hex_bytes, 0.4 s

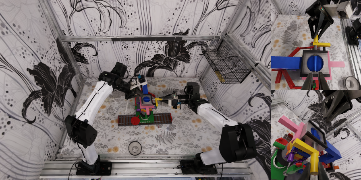R 152 636 454, -98 17 14, -3 -71 70, 14. L 27 580 447, 78 62 4, 7 -3 -100, 12. Camera 897, -1 77 64, 100 1 0

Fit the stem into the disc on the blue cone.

8108028057F88027F6ACD800800800800800800DE6
